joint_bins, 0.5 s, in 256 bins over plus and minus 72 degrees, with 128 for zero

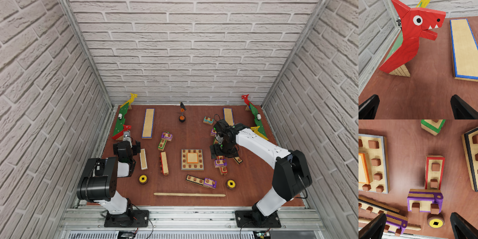R joints 27 95 73 -64 -2 21, 274 -159 108, 2 7 -100, 10 -99 -6, 88. L joints 4 92 21 45 -13 7, 376 367 76, 86 28 -43, 21 -96 -20, 93. Camera -118 65 903, 63 0 -78, 0 -100 0

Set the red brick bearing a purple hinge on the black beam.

128 128 127 129 128 128 244 128 128 128 128 128 128 254
